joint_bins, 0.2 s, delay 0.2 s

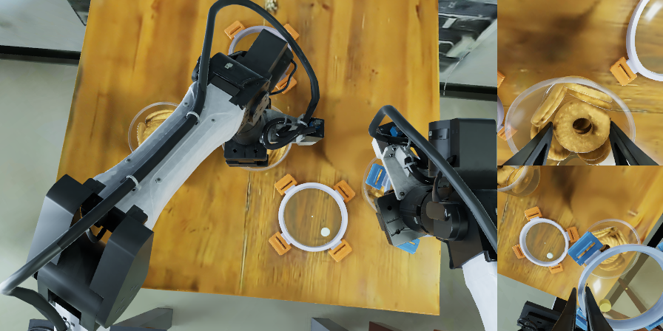R joints 3 77 63 -65 -4 -21, 260 -202 143, 20 9 -98, 41 -91 0, 8. L joints -29 123 98 -60 9 60, 366 1 53, 0 -17 -99, -100 -2 0, 63. Camera 155 2 782, 23 1 -97, 7 -100 1

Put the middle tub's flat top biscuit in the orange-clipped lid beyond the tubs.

128 128 128 128 128 128 0 128 128 128 128 127 128 157
